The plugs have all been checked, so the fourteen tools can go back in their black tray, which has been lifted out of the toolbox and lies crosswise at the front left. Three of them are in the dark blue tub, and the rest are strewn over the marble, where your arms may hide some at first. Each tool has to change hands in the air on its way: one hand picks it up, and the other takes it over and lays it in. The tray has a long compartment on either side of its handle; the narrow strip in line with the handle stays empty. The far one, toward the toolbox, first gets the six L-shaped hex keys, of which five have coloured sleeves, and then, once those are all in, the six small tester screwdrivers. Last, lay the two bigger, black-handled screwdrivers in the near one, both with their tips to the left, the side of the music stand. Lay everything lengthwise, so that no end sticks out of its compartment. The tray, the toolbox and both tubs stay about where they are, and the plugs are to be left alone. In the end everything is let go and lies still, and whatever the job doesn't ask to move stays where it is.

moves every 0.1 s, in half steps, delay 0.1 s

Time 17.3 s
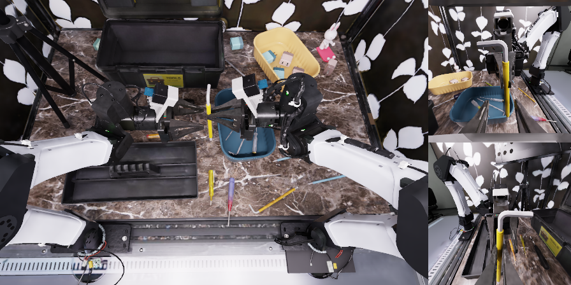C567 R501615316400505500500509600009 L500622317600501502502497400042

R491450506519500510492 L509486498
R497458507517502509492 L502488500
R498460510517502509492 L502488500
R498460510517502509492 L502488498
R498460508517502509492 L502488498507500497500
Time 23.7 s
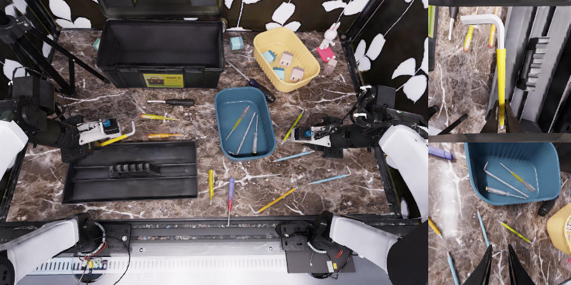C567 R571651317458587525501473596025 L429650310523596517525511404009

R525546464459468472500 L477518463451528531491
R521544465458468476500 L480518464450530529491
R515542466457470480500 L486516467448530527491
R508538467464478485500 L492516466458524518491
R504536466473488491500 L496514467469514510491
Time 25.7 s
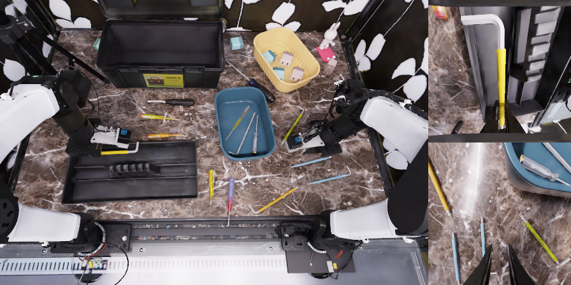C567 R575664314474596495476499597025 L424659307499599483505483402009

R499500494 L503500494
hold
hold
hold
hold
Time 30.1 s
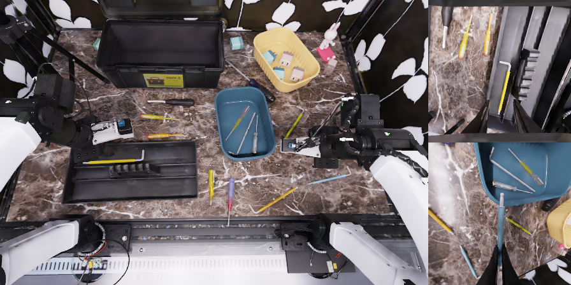C567 R566649310475591533504466594007 L438648308525595516527509404038

R421448528522518545494 L569448521522488457500
R428452525521514541494 L563450520524490462500
R423444530520512545494 L569444523524492460500
R418442533519512548494 L571442524525492456500
R425446528518508544494 L565446523522494459500
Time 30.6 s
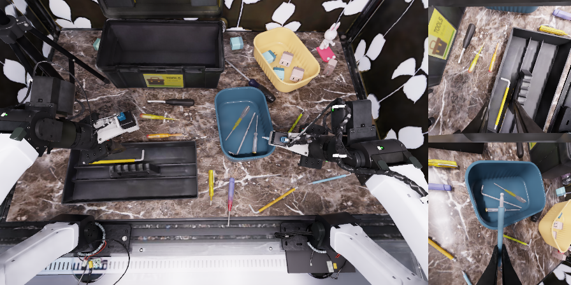C567 R554644312461582542518462591007 L447642310540588527536512408039

R421440528519506548494 L569440521525496456500
R415434529520506553494 L575436524525498454500
R419436527520504547494 L569440521522500457500
R416430527518500552494 L573432524523502454500
R411424528518498556494 L579426523524502448500
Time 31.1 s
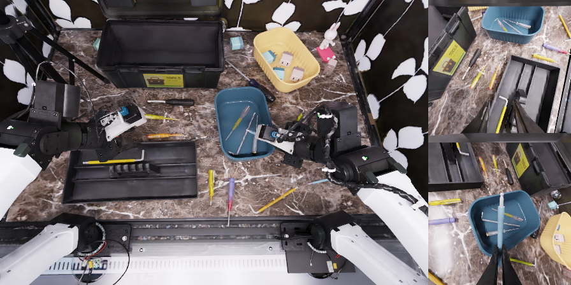C567 R541640313445570546529464589007 L457637312555576535542511410039

R426432525515498548494 L568434519523504455500
R423430520513494551494 L572426518524506452500
R421428521513492558494 L576420519524510448500
R415430516508484563494 L583416514523516441500
R414426512508480565494 L583412512524520439500
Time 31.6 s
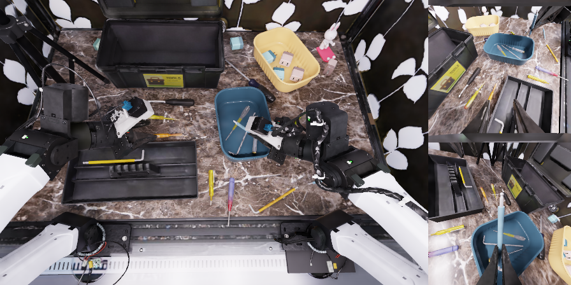C567 R528636315429553546536472589007 L469632314571559538544506410039

R419418511508474565494 L579408511524524437500
R422414505508470565494 L576412508522528439500
R430416503506466562494 L569414503521534441500
R436418496505462560494 L564414498521538443500
R443420491504456556494 L564410494523542445500
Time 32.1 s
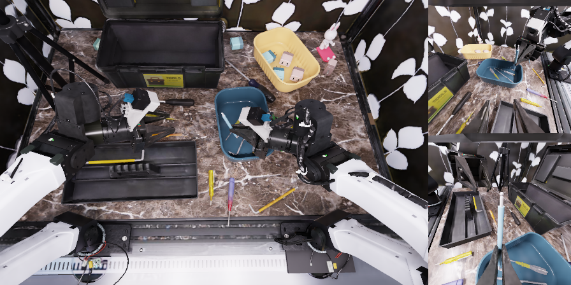C567 R516633317411531533531490595007 L481626317589534531535496406039

R449422490504454552494 L567408488524546450500
R457426492504454545494 L566408486525546454500
R462424495509456540494 L560412485524544460500
R470420498511462537494 L550410485525538464500
R478426498517472530494 L533414488528528473500
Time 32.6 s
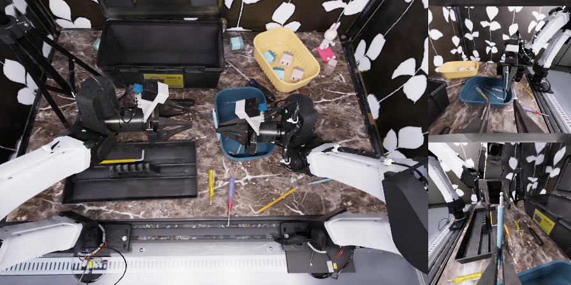C567 R507631316401512508509507599007 L493621318599511511512489401039

R480432498518482522494 L527420487526518479500
R479438502517490516494 L523432488523512484500
R478444508516494511494 L524444492521510488500
R477454506515496509494 L521452496516506491500
R475458503513498509494 L521452496516504493500
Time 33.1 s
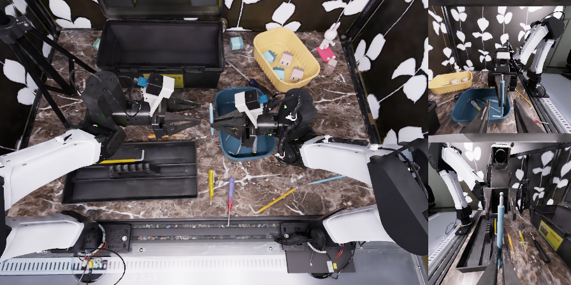C567 R504625316400503500500505600007 L498615317600503503503493400039

R475458503511500506494 L523448494516504493500
R480460506509500506494 L517452497514502492500
R488464510509502506494 L508458500514500492500
R492466511511502506494 L504466501513500494500
R494466509511502506494 L502466498513500494500
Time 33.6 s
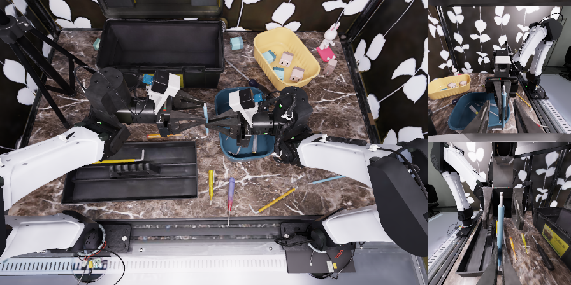C567 R501624315400503498498505600007 L501612316600503501501494400039

R494466509511502506494 L502466498513500494500
R494464509513502509494 L502464498514502492500
R495468507511502506494 L503466496514502492500
R497476504509500506494 L501472496511502494500
R498482500507500503494 L501480496509500496500
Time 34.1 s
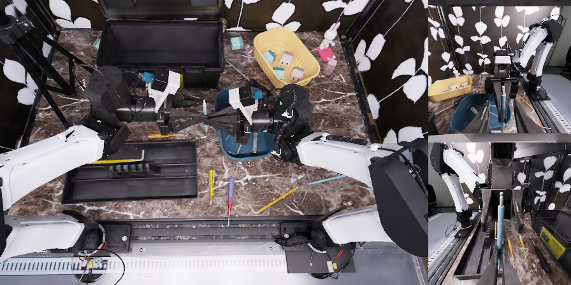C567 R500622316400502499499503600007 L501610317600502502502497400039

R500488500 L499486496507500497500
R500492498 L498490498
R500494498 L500496498
hold
hold
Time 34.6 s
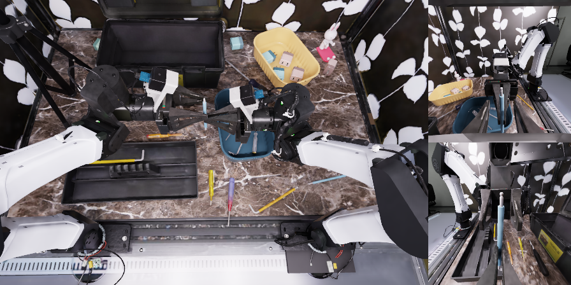C567 R500620316400501499499500600007 L501608316600500501501500400039

hold
hold
hold
L500502500498500500461
L500502500498500500461
L500502500498500500484
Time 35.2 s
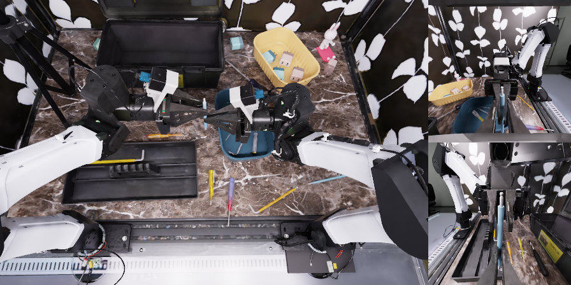C567 R500620316400500499499500600007 L502608316600500501501500400012

L500502500500500500493
L500502500500500500493
L500502500498500500493
R500502500498500500522
R500502500498500500522
R500502500498500500516
L500504500
